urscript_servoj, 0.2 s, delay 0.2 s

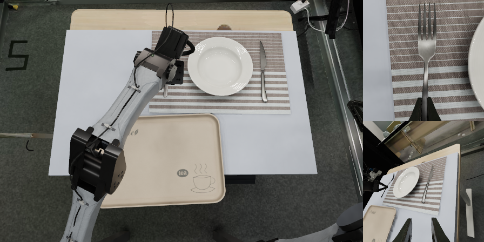R joints -53 118 99 -63 -67 -43, 374 -470 192, 77 51 -38, 24 -79 -56, 26. L joints -26 143 131 -55 -8 -20, 528 1 59, 40 -4 -91, -7 -100 1, 8. Camera 138 -23 832, 29 -2 -96, -1 -100 2
servoj([-0.9263, 2.0615, 1.7357, -1.0942, -1.1771, -0.7529]) # right
rq_move(183) # right
servoj([-0.4529, 2.5021, 2.2805, -0.9580, -0.1414, -0.3512]) # left
rq_move(233) # left

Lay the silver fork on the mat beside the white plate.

servoj([-0.9263, 2.0615, 1.7357, -1.0940, -1.1771, -0.7505]) # right
servoj([-0.4579, 2.5354, 2.3167, -0.9521, -0.1664, -0.3707]) # left
rq_move(255) # left
